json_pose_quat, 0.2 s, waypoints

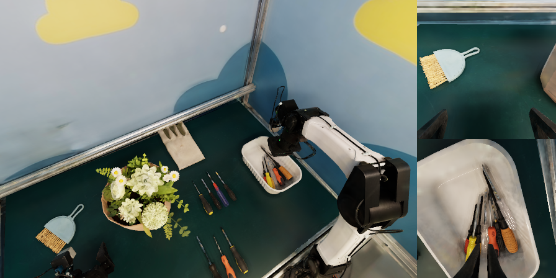R 361 -428 111, 12 -5 -99, -37 -93 0, 11. L 381 295 74, 90 -6 -43, -5 -100 3, 92. Camera 155 2 762, 50 -29 -82, -50 -87 1
{"right": {"position": [0.361, -0.428, 0.111], "rotation": [0.013, 0.980, -0.186, 0.062], "gripper": 0.011}, "left": {"position": [0.381, 0.295, 0.074], "rotation": [0.025, 0.846, -0.015, 0.533], "gripper": 0.092}}

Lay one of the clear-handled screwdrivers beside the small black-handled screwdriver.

{"right": {"position": [0.363, -0.428, 0.096], "rotation": [0.013, 0.981, -0.183, 0.059]}}
